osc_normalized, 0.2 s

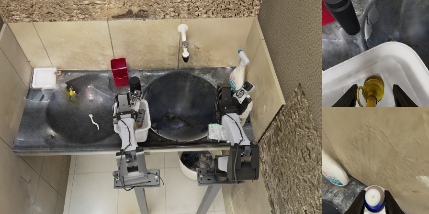R 285 -321 211, 48 -80 -36, -85 -52 3, 28. L 280 183 125, 59 -22 -78, -35 -94 1, 54. Camera -437 95 1290, 54 -2 -84, -4 -100 0

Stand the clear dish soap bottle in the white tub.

[0.001, 0.000, 0.012, -0.001, -0.005, 0.000, 0.53, 0.000, 0.000, 0.000, 0.000, 0.000, 0.000, -0.20]
